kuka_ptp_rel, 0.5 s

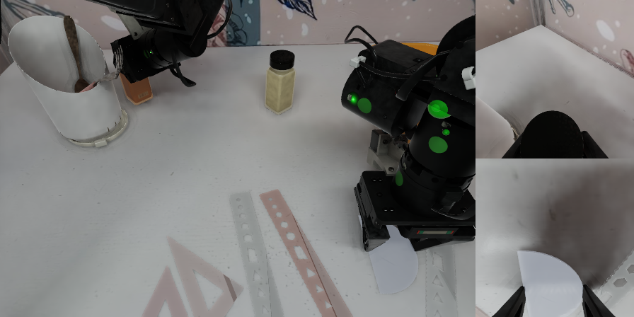R joints 35 91 50 -50 0 37, 202 -161 16, -3 0 -100, -3 -100 0, 55. L joints -25 136 106 -35 -59 -59, 532 219 85, 56 69 -46, 76 -64 -4, 46. Camera 8 18 360, 70 2 -71, 0 -100 -3

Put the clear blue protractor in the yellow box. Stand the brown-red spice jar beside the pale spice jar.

R: PTP_REL {A1 -8.50, A2 1.96, A3 13.19, A4 -10.38, A5 0.46, A6 -8.39}
R: GRIP(14.2)
L: PTP_REL {A1 -1.39, A2 5.52, A3 17.90, A4 -14.53, A5 -0.57, A6 -2.55}
L: GRIP(0.0)
